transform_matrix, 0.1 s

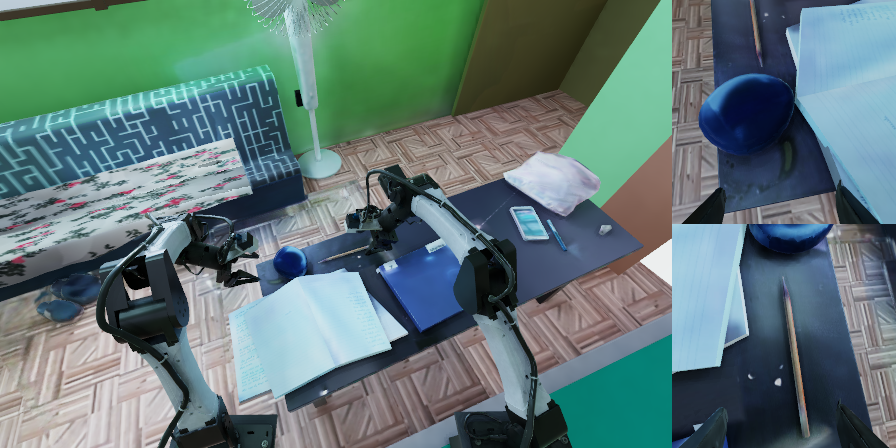R 460 -15 84, -3 56 -83, 97 20 10, 69. L 385 286 80, 10 -76 -65, -99 -15 2, 69. Camera -40 50 802, 62 2 -79, -1 -100 -3
right matrix: -0.222 0.975 -0.027 0.460 0.802 0.199 0.563 -0.015 0.554 0.103 -0.826 0.084; gripper: 0.069
left matrix: 0.116 -0.988 0.100 0.385 -0.636 -0.152 -0.756 0.286 0.763 0.024 -0.646 0.080; gripper: 0.069

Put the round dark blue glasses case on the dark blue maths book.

right matrix: -0.117 0.990 -0.081 0.447 0.728 0.141 0.670 0.035 0.675 0.019 -0.737 0.078; gripper: 0.068
left matrix: 0.104 -0.987 0.122 0.410 -0.577 -0.159 -0.801 0.274 0.810 0.013 -0.586 0.078; gripper: 0.063
